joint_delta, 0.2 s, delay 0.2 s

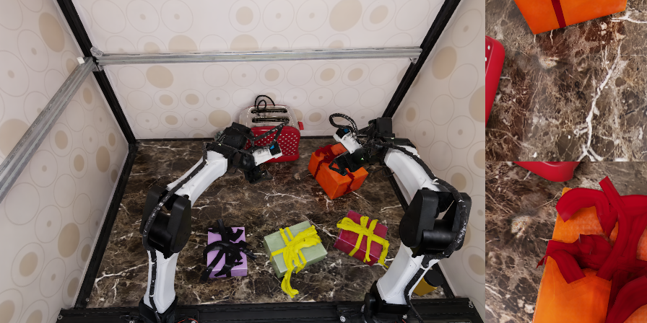R joints -6 106 91 -45 -22 -35, 465 -294 169, 50 32 -81, 56 -83 1, 85. L joints -28 117 102 -37 31 45, 427 -20 181, 24 -70 -67, -97 -18 -15, 70. Camera -121 77 877, 64 -2 -77, -3 -100 0

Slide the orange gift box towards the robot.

R494596612523555625501 L523627682404590526499
